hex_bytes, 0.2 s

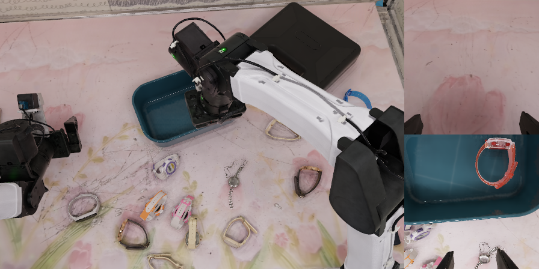R 6 678 359, -9 98 17, 95 4 30, 38. L -351 752 380, -7 52 85, 100 -1 9, 89. Camera 813, -2 91 42, 100 2 0

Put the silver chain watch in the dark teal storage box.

58A86686D78A7C2A675CC800800800800800800000
